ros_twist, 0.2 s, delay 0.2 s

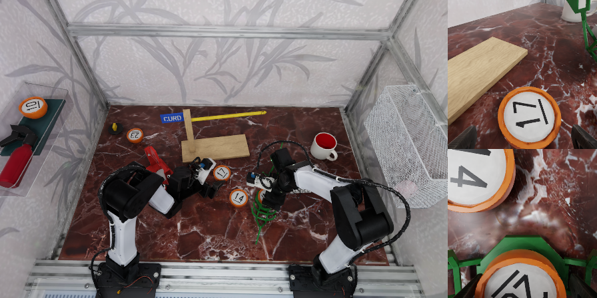R 276 -155 28, 11 29 -95, 95 -31 1, 83. L 353 45 43, 64 -68 -36, -73 -68 1, 87. Camera -146 6 945, 57 0 -82, 2 -100 1

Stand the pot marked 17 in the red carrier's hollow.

right_twist: {linear: {x: -0.006, y: -0.003, z: 0.075}, angular: {x: -0.01, y: 0.02, z: 0.00}}
right_gripper: {position: 0.084}
left_twist: {linear: {x: 0.013, y: -0.015, z: -0.047}, angular: {x: 0.00, y: 0.00, z: 0.00}}
left_gripper: {position: 0.088}
